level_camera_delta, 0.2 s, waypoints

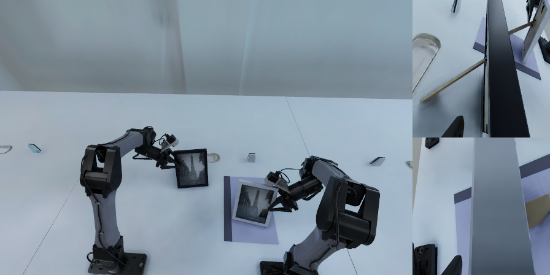R 246 714 303, -74 65 -14, 20 42 89, 44. L -141 707 495, 87 47 -15, 9 -44 -89, 45. Camera 828, -1 73 68, 100 1 0

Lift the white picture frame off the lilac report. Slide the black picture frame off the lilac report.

R500497504500501500499 L503493498502499499499
